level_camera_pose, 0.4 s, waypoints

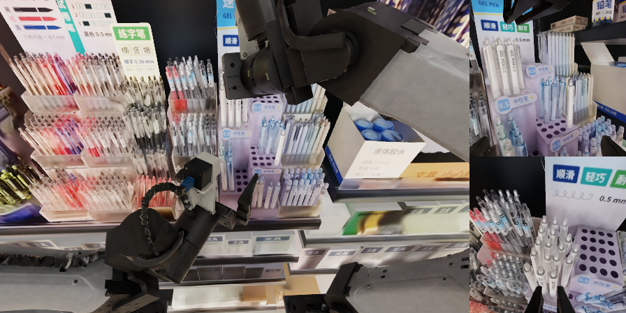R 16 171 392, -24 45 86, 96 0 27, 15. L -1 295 273, 48 -20 85, 87 2 -49, 93. Camera 544, 1 69 72, 100 -2 0
R504543348476545586596500527015 L500574318548480585587502451093

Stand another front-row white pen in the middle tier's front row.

R504545353482548586598497522014
